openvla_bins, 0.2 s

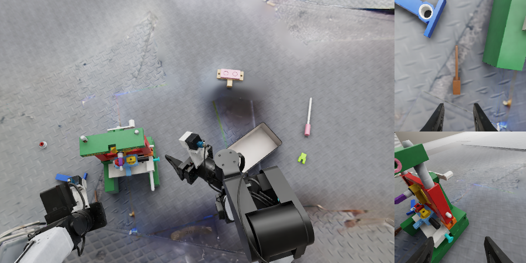R -58 53 758, -79 -42 45, 61 -65 46, 63. L -299 238 783, -7 11 99, 95 -28 10, 38. Camera 875, 0 -36 -93

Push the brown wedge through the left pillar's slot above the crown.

128 128 128 128 128 128 169 128 128 129 128 128 128 104
